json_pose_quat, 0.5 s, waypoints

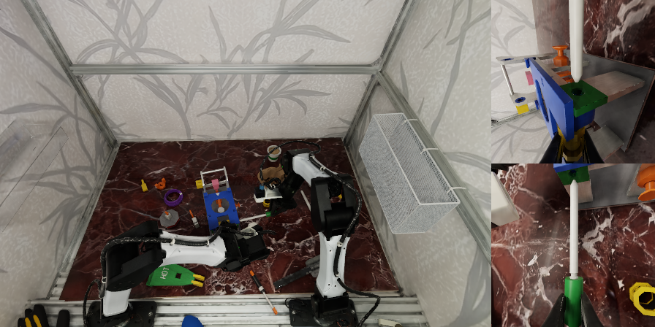R 312 -173 76, -34 43 -84, 94 23 -26, 16. L 258 0 82, 83 22 -51, -50 -11 -86, 19. Camera -121 -72 892, 63 0 -78, -1 -100 0
{"right": {"position": [0.312, -0.173, 0.076], "rotation": [0.278, -0.617, -0.734, -0.059], "gripper": 0.016}, "left": {"position": [0.258, 0.000, 0.082], "rotation": [0.396, -0.683, 0.536, -0.299], "gripper": 0.019}}

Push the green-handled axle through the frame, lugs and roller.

{"right": {"gripper": 0.000}, "left": {"position": [0.259, 0.000, 0.075], "rotation": [0.396, -0.682, 0.534, -0.304], "gripper": 0.000}}
